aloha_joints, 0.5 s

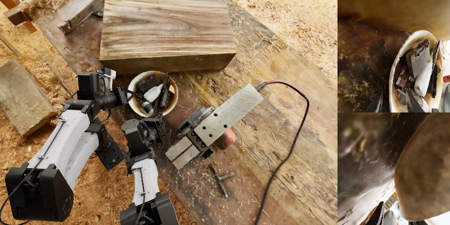R joints 72 113 52 19 40 -92, 243 159 48, 79 34 -51, 19 66 73, 34. L joints 49 44 12 -24 34 -24, 197 313 56, 73 0 -69, 60 -48 64, 35. Camera 130 -3 748, 20 22 -95, 78 -63 2
[0.852, 0.761, 0.207, -0.410, 0.587, -0.412, 0.37, 1.252, 1.972, 0.902, 0.337, 0.702, -1.612, 0.36]

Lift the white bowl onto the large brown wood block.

[0.836, 0.798, 0.192, -0.332, 0.549, -0.438, 0.00, 1.238, 1.993, 0.944, 0.339, 0.674, -1.618, 0.00]
